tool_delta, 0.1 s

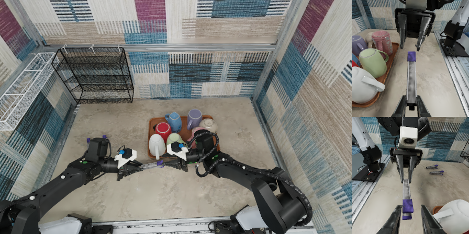R -56 703 353, -97 24 -2, -4 -6 100, 30. L -158 733 336, 91 40 11, 13 -3 -99, 16. Camera 883, -1 77 64, 100 2 0

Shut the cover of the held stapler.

R488494501502498504499 L496474484519502498484
